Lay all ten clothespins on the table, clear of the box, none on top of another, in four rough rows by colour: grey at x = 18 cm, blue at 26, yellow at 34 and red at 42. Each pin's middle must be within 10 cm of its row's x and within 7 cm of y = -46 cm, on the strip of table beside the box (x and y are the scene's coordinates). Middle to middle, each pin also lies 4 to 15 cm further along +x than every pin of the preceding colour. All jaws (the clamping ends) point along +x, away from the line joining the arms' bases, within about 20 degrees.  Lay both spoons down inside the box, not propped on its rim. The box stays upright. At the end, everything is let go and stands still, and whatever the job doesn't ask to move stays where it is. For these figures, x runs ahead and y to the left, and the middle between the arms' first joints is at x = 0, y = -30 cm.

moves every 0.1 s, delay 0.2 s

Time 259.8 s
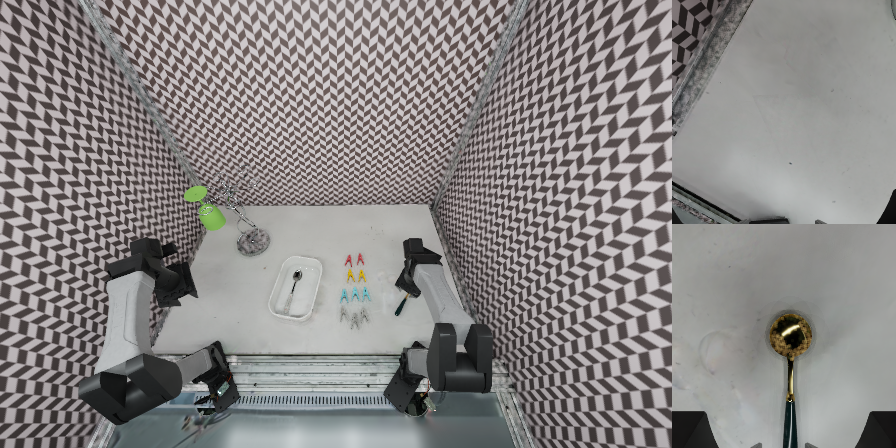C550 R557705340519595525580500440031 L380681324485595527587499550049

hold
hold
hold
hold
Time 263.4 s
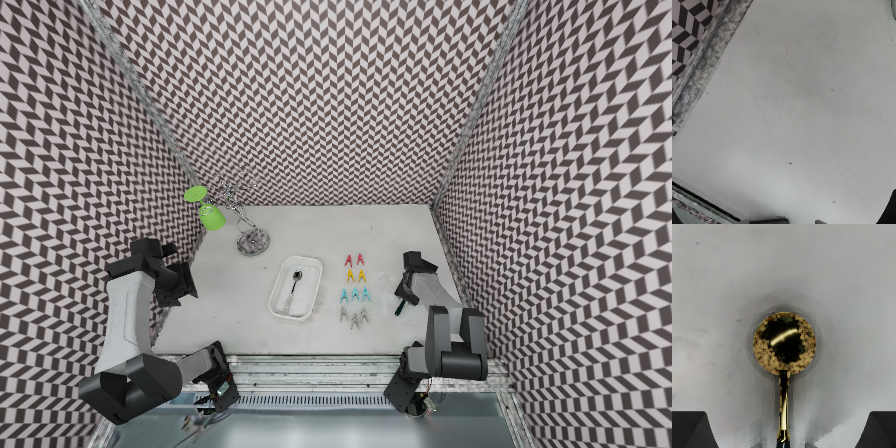C550 R560721339519595526581500441024 L380681324485595527587499550049

R500499501500500500492
R500499501500500500492
R500499501500500500492
R500487503505500500492
R500475504510500499492
R500461505516500499492
R500453505520500499492
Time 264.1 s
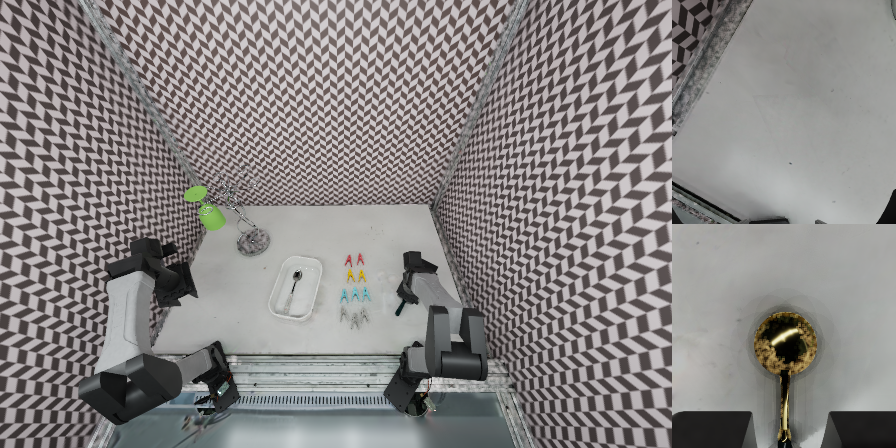C550 R560720339519594527581501441009 L380681324485595527587499550049

R500455501519500499492
R500460498517500499492
R500470497512501499492
R500478496509501499492
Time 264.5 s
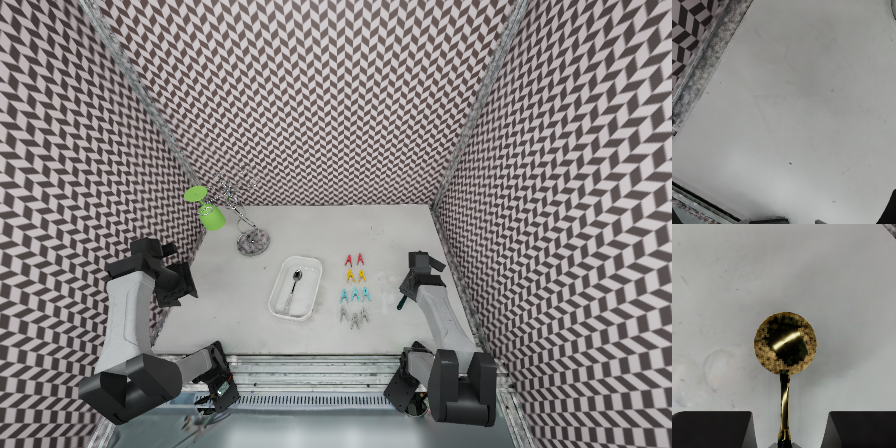C550 R560707341520587545581511442009 L380681324485595527587499550049

R500487497505501499492
R501491499504501500492
R501494499
R500495499
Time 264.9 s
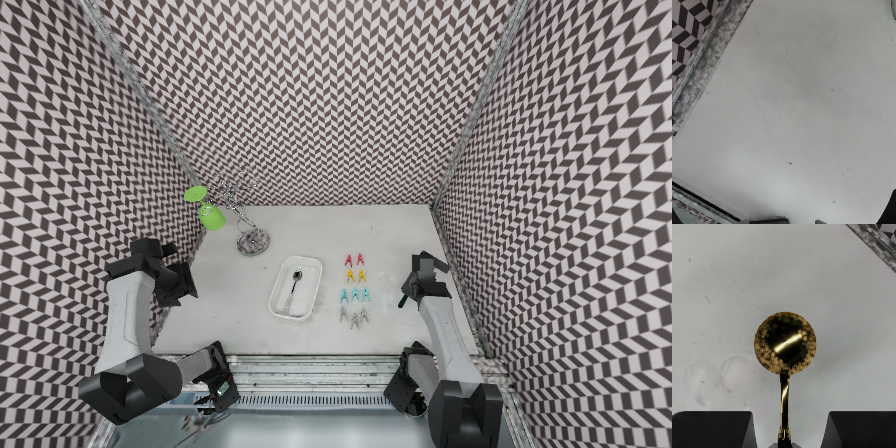C550 R560701340521583552581516443009 L380681324485595527587499550049

R500495499
R500495499
R501496499
R501497500
hold
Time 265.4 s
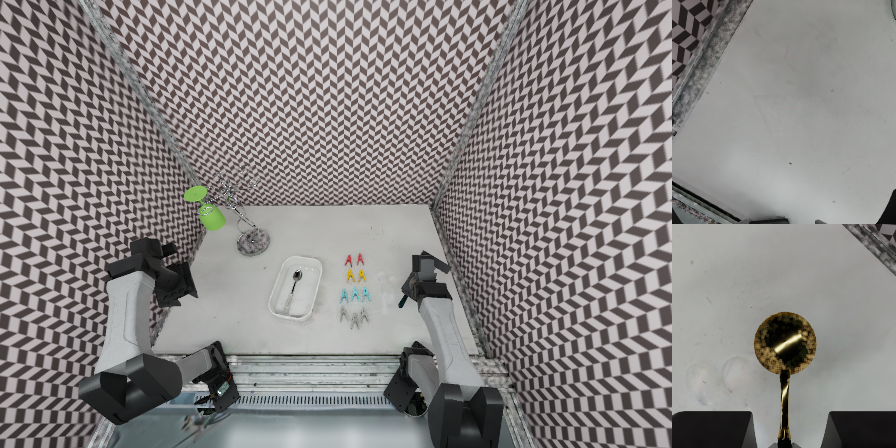C550 R560700340521582553581516444009 L380681324485595527587499550049

hold
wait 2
R487492504500500498492
R474485508499499497492
R473482512500500497492
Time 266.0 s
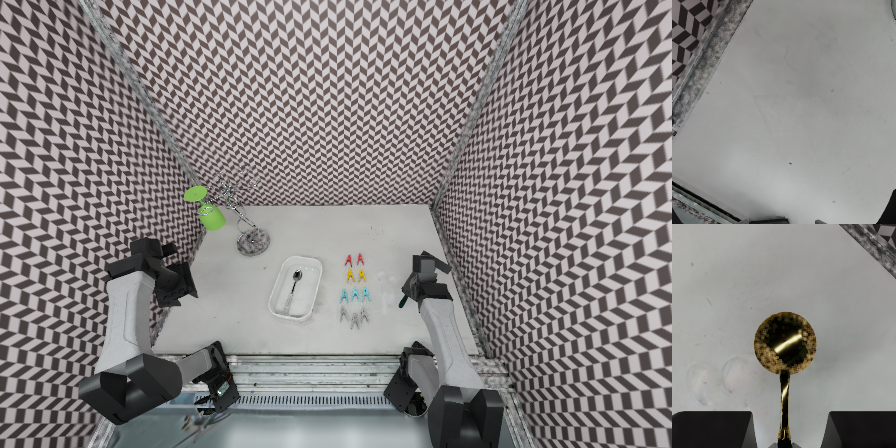C550 R559700339521582553581516443009 L380681324485595527587499550049

R472483513501501497492
R469486508500502497492
R462487506499500497492
R475490507501502498492
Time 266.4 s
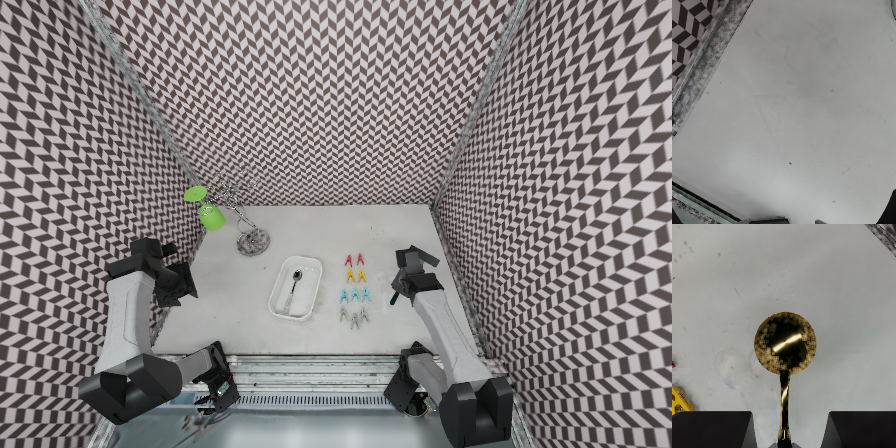C550 R549695341520583552584513447009 L380681324485595527587499550049

R475491508501502498492
R470493506500501497492
R459492507499499497492
R471494506
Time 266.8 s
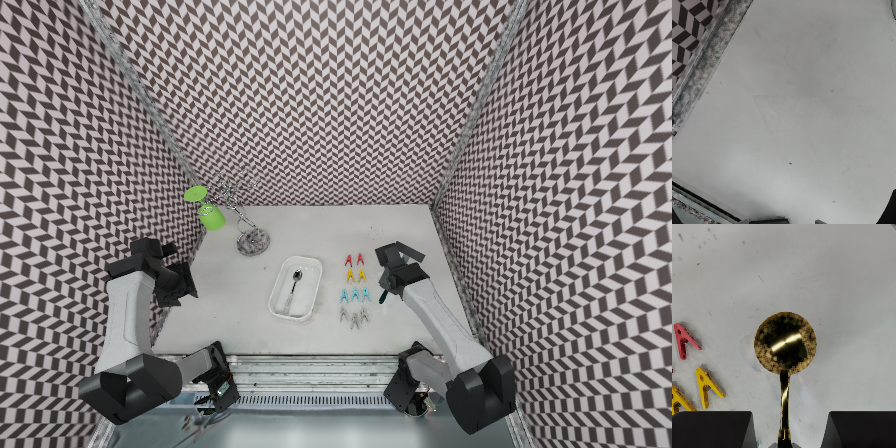C550 R539692341520584550585510449009 L380681324485595527587499550049

R471496507501501498492
R467497505499500497492
R457498506498497497492
R455500506498497498492
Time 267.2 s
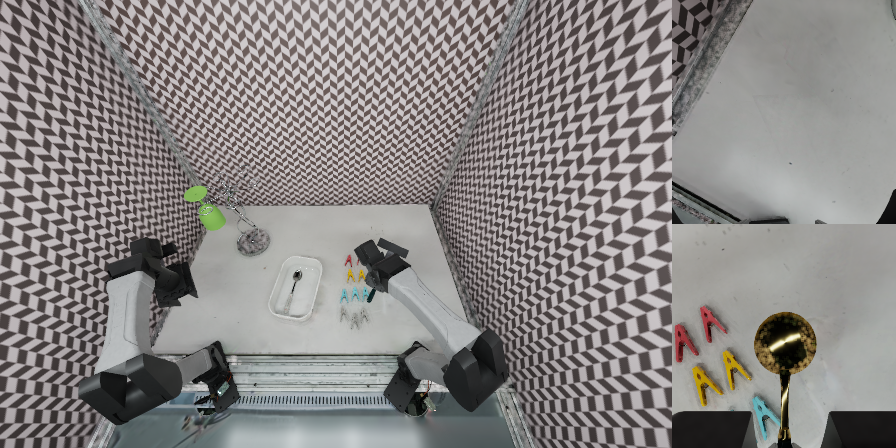C550 R529690342521585548587506451009 L380681324485595527587499550049

R455501505499497498492
R455502504498497498492
R454503503498496498492
R453503503498496498492
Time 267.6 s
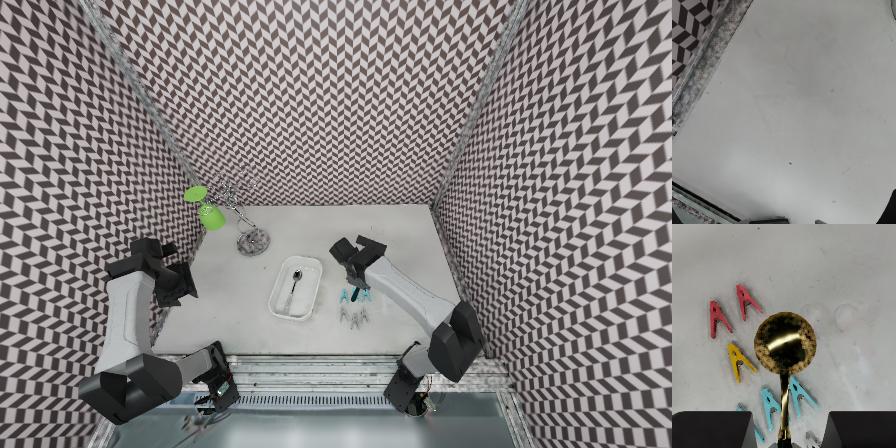C550 R514690343520587545590502456009 L380681324485595527587499550049

R453504502497496497492
R453505501496496498492
R452506499496495499492
R451507496495495500492
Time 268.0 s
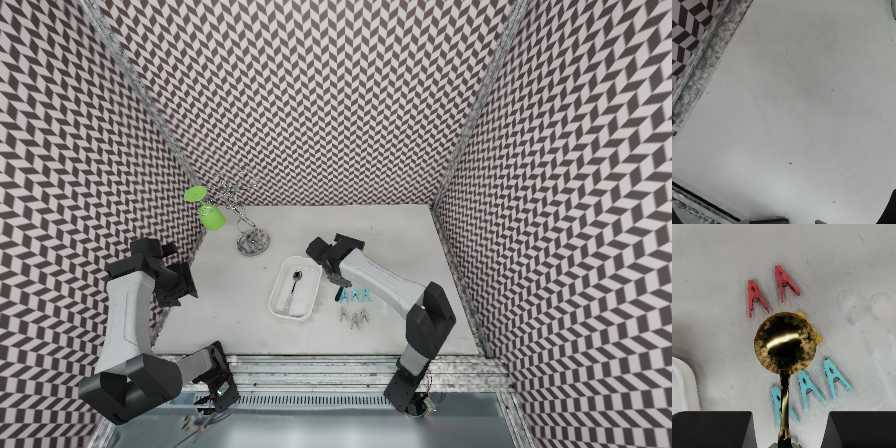C550 R500690343520588542592498461009 L380681324485595527587499550049

R464506495495496501492
R463507496495496500492
R461507496495495499492
R457508497496495500492
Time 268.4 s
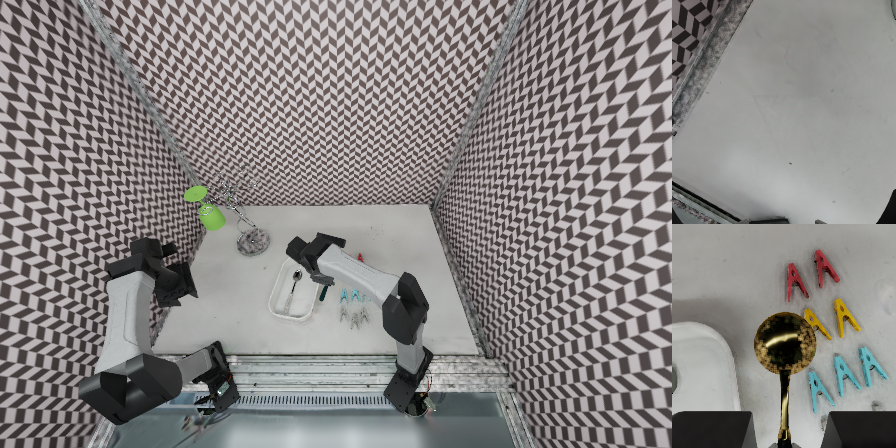C550 R488690344519590539594496465009 L380681324485595527587499550049

R456514494495494499492
R456517495495494499492
R463517496496495499492
R466525495496495499492
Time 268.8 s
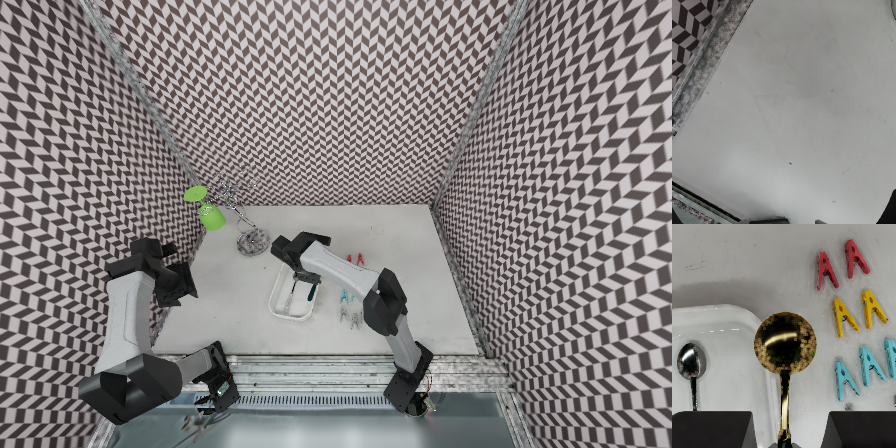C550 R476691344518591536595494469009 L380681324485595527587499550049

R467531495496495499492
R474528495497496499492
R478533493496495498492
R479535494496494499492
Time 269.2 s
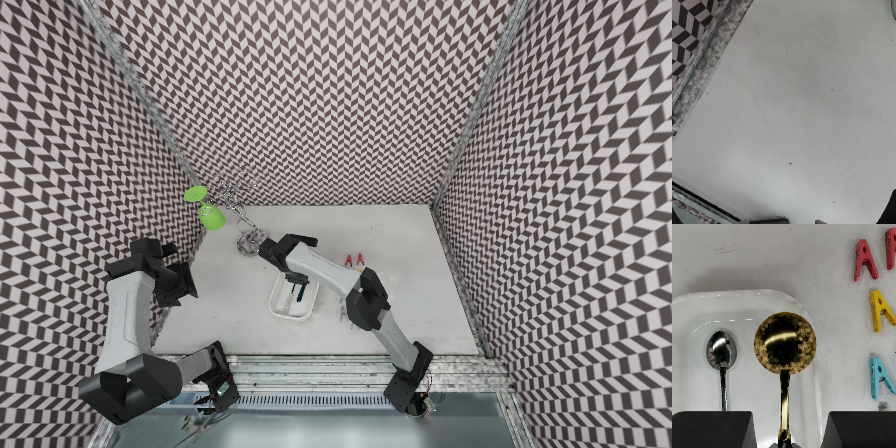C550 R467696345517592534596493473009 L380681324485595527587499550049

R484540494496494498492
R492543491495493496492
R500542487494494493492
R503535486494494492492
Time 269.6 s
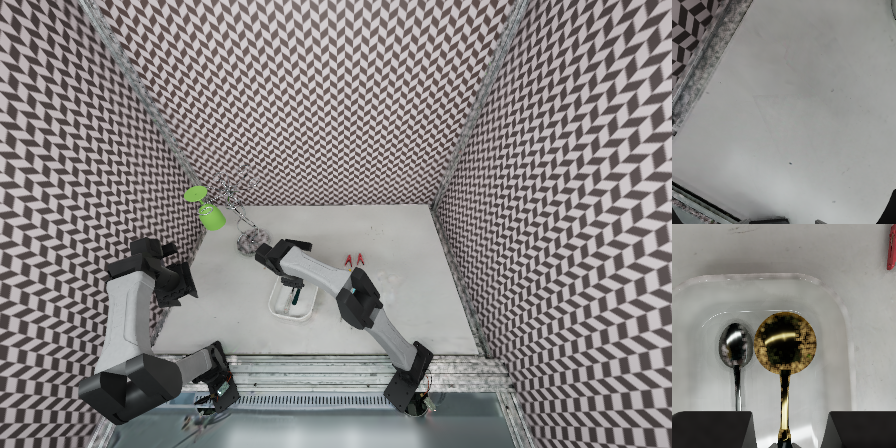C550 R461704345514593533597494475009 L380681324485595527587499550049

R501534487495495494492
R499533488496495495492
R501532488496495495492
R501530488496495495492
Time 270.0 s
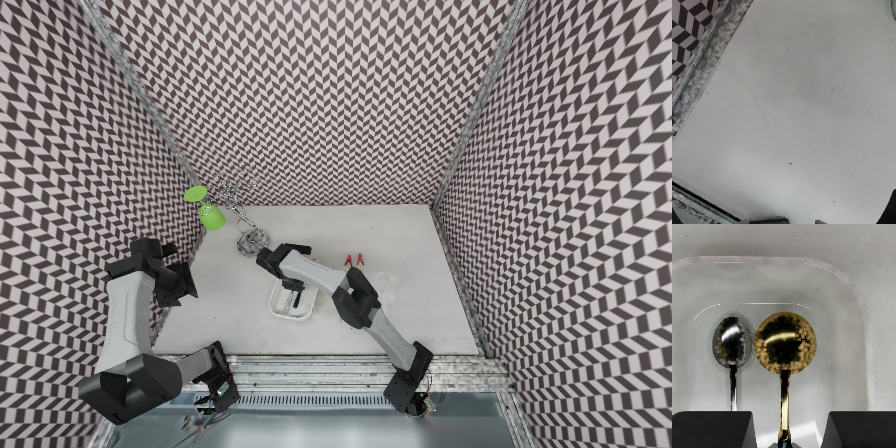C550 R462709345516594531597491477009 L380681324485595527587499550049

R502529489496495495492
R503529490496496496492
R503529490496496496492
R505524492497497496492
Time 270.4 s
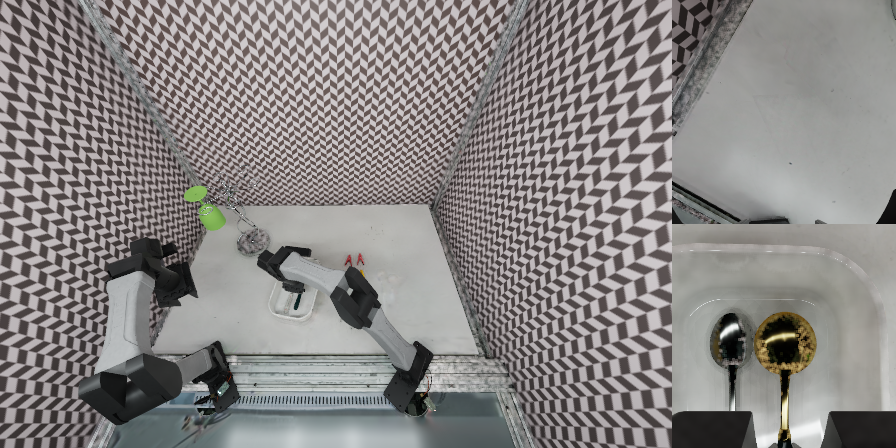C550 R461713345515594531597492478009 L380681324485595527587499550049

R506519495498498497492
R506517496498498497492
R505514495498498497492
R503512495498498497492
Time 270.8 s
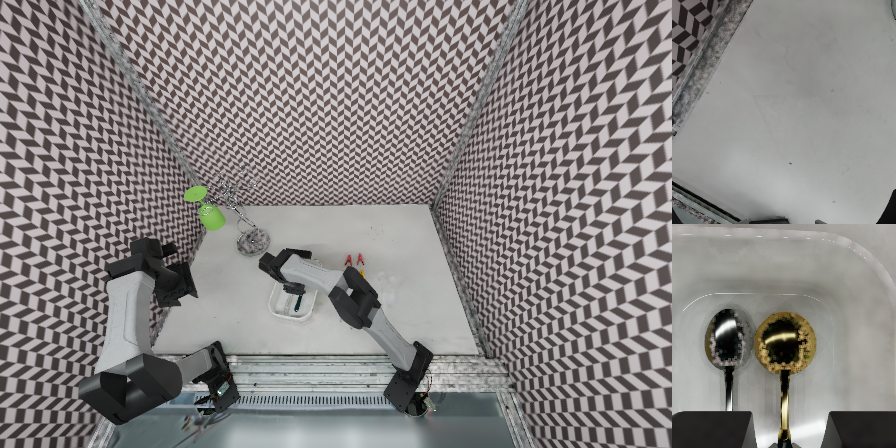C550 R462716344515594531597491479009 L380681324485595527587499550049

R503511495498498497492
R503511495498498498492
R503511495498498498492
R503511495498498497492
R502507496499498498492
R501506497
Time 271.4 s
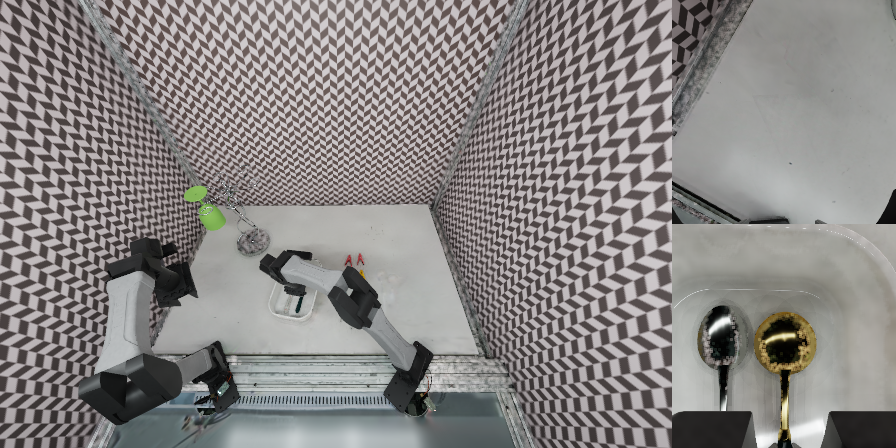C550 R462718344516594530597490479009 L380681324485595527587499550049

R502506498
R501504499
R499502500
R500502500
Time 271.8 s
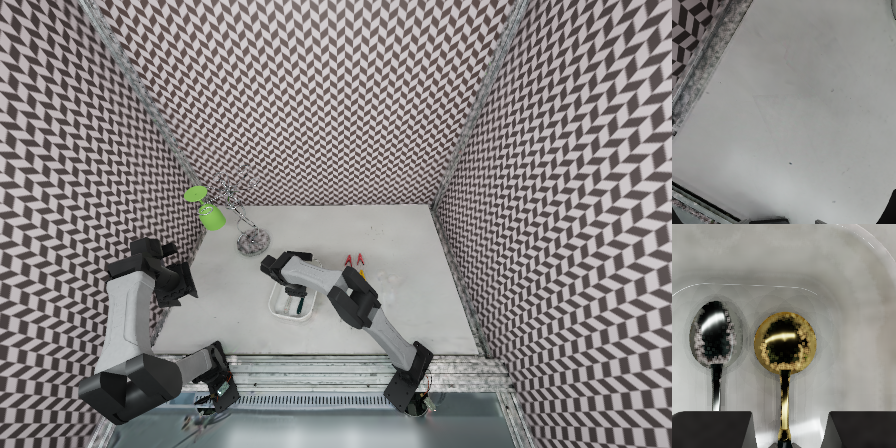C550 R463719343517594530597489480009 L380681324485595527587499550049

hold
hold
hold
hold
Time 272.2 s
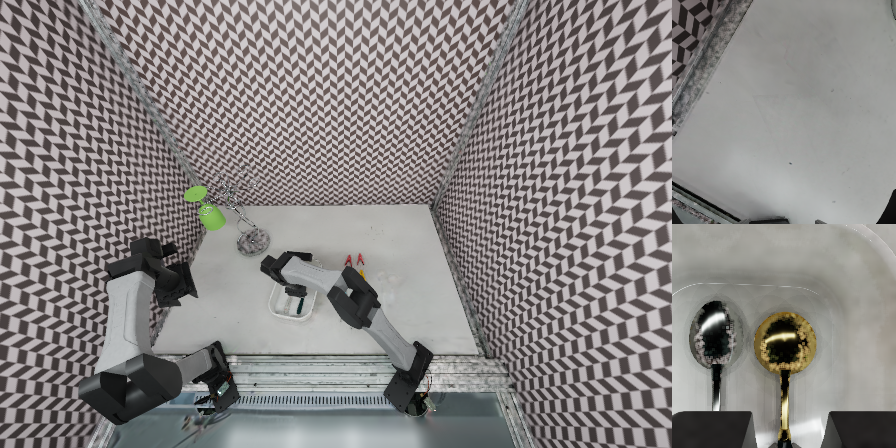C550 R463719343517594530597489480009 L380681324485595527587499550049

R500501499500500500517
R500501500500500500517
R500500500500500500515
hold
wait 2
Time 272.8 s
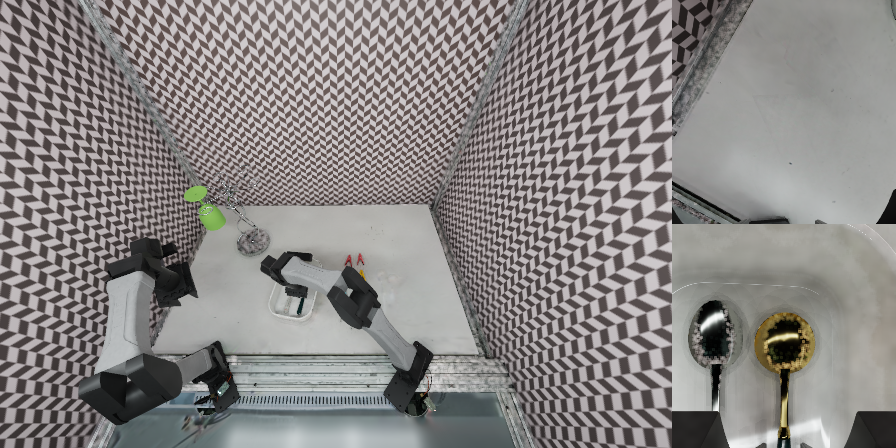C550 R463719343517594530597489480024 L380681324485595527587499550049

hold
R497481502502500504500
R494461504505500507500
R494458503505500508500
R493454504506500509500
R493445504504500507500
R495440503503500504500
R495426505504498507500
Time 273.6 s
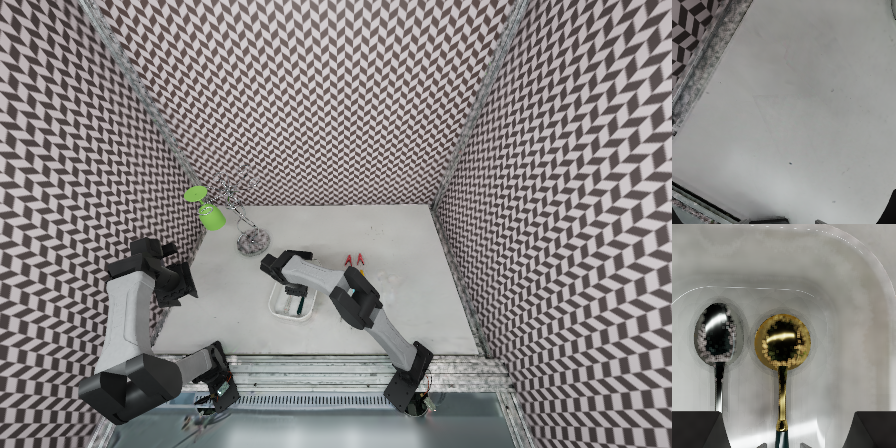C550 R463716343516594530597490480024 L380681324485595527587499550049

R498420506505497509500
R515425502504494510540
R527429499505492511540
R540449493503490509535
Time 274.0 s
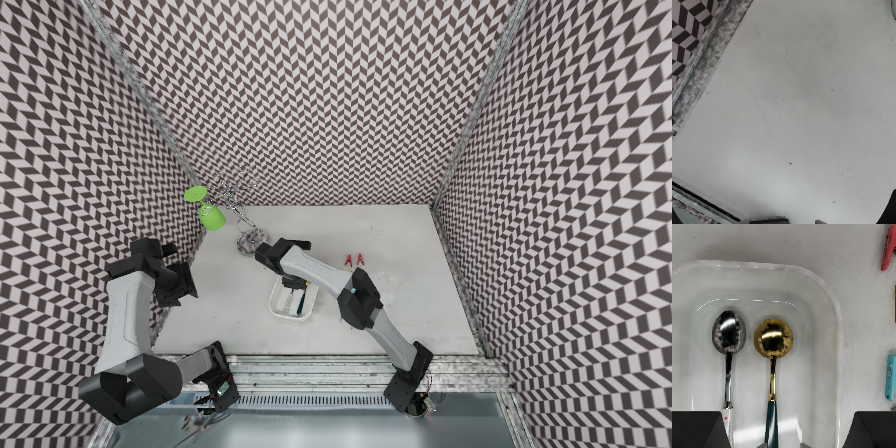C550 R464698343515594530598490483032 L380681324485595527587499550049

R544470490501490506514
R538487489499491503505
R536490488498491502500
R536485488500490503500
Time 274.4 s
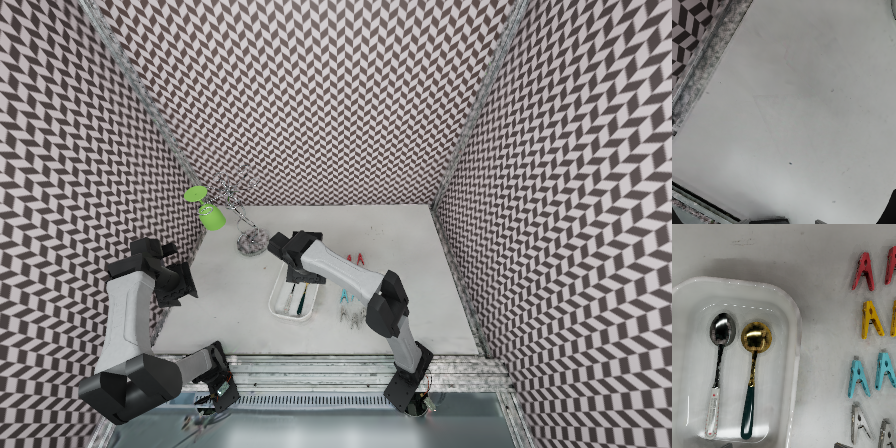C550 R475686340506594534600497491075 L380681324485595527587499550049

R537475488501490505500
R532470490502491506500
R522474494502493506500
R517480494501495504500
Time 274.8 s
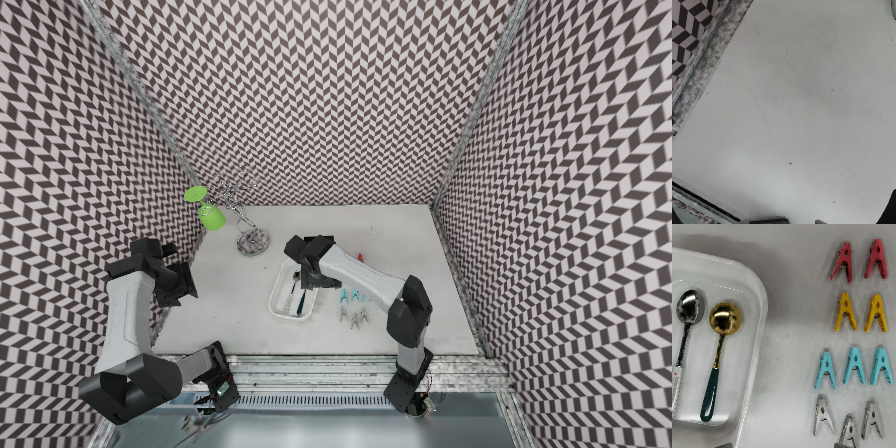C550 R486686336503595532600496501075 L380681324485595527587499550049

R516484494501496503500
R516484494501497503500
R516483495501498503500
R513483496501499503500
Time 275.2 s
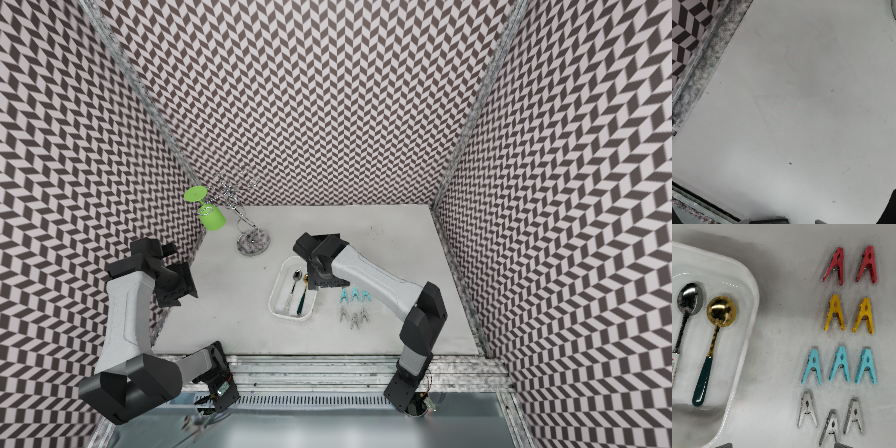C550 R491682334500595532600498507075 L380681324485595527587499550049

R514484494500498503500
R516483493500497502500
R515484492500497502500
R512486493500496502500
